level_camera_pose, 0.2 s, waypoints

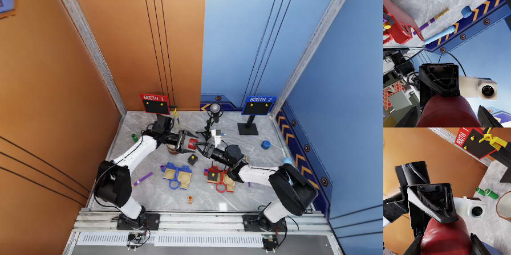R 20 660 422, -89 -9 44, 15 87 48, 52. L 11 657 424, 95 31 -7, 23 -51 83, 67. Camera 892, 0 78 63, 100 1 0
R505665355411491544515587548052 L503664356595531493523449583067

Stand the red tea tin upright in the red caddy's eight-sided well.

R505665355411490544514586548045 L503664356595531492523449583067
